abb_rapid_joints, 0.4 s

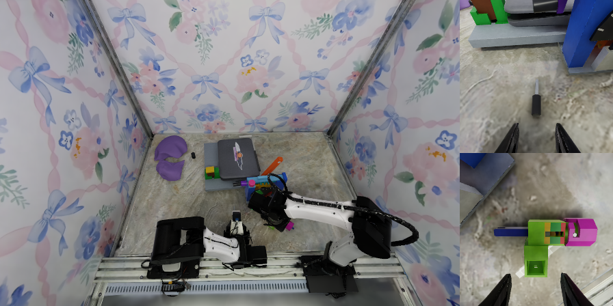R joints 59 92 58 -59 15 99, 166 -113 73, 18 -18 -97, -64 -76 2, 53. L joints -87 100 42 -28 -61 -84, 160 58 57, 87 1 -50, 0 -100 -2, 37. Camera -116 85 900, 62 -1 -78, -1 -100 0
T_ROB_R: MoveAbsJ [58.8,91.7,58.1,-59.5,15.0,98.8], vmax, fine, tool0;
T_ROB_R: g_MoveTo 52.7;
T_ROB_L: MoveAbsJ [-87.1,99.8,41.8,-27.8,-60.7,-84.2], vmax, fine, tool0;
T_ROB_L: g_MoveTo 37.2;

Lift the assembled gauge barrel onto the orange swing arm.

T_ROB_R: MoveAbsJ [57.6,93.7,53.6,-53.0,15.1,98.1], vmax, fine, tool0;
T_ROB_R: g_MoveTo 53.4;
T_ROB_L: g_MoveTo 37.0;
